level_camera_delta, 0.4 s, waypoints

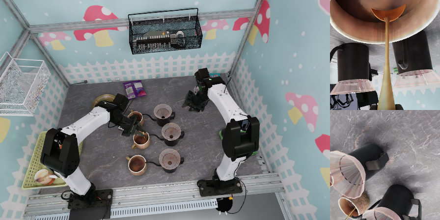R 99 753 508, -42 89 15, 85 45 -29, 39. L -124 795 385, 69 70 -16, 32 -11 94, 16. Camera 933, -2 84 55, 100 2 0

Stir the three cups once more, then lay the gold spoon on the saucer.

R500500500500500500501 L478498491499498503484
